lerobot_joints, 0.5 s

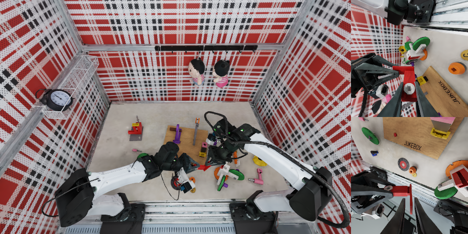R joints 33 78 68 -71 -28 28, 167 -102 190, -14 46 -87, 9 -87 -48, 20. L joints -54 73 39 2 26 101, 155 -39 180, 8 -87 -48, -14 47 -87, 23. Camera -126 56 880, 64 0 -77, -1 -100 0
{"right_j1.pos": 33.1, "right_j2.pos": 77.5, "right_j3.pos": 67.9, "right_j4.pos": -71.2, "right_j5.pos": -27.6, "right_j6.pos": 28.4, "right_grip.pos": 21, "left_j1.pos": -54.2, "left_j2.pos": 72.7, "left_j3.pos": 38.8, "left_j4.pos": 1.5, "left_j5.pos": 26.0, "left_j6.pos": 100.9, "left_grip.pos": 25}

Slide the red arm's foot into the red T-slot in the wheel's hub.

{"right_j1.pos": 33.1, "right_j2.pos": 77.2, "right_j3.pos": 67.6, "right_j4.pos": -70.9, "right_j5.pos": -27.4, "right_j6.pos": 28.6, "right_grip.pos": 0, "left_j1.pos": -53.9, "left_j2.pos": 72.8, "left_j3.pos": 38.8, "left_j4.pos": 1.5, "left_j5.pos": 25.9, "left_j6.pos": 100.9, "left_grip.pos": 1}
